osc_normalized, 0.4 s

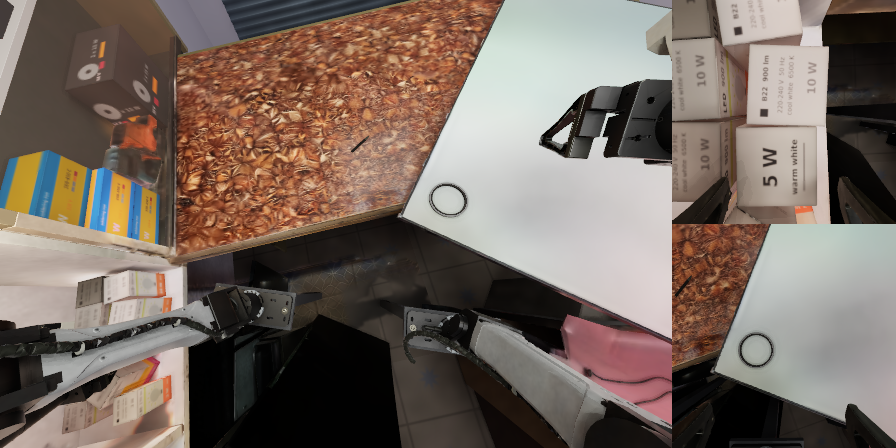R 276 -285 315, 46 -1 -89, -2 -100 0, 93. L -124 502 81, 40 11 -91, 29 -96 1, 77. Camera 65 -6 567, 28 10 -95, 12 -99 -7

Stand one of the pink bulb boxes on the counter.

[0.000, 0.000, 0.000, 0.000, 0.000, 0.000, -1.00, 0.002, 0.001, -0.001, 0.000, 0.000, 0.000, -0.67]
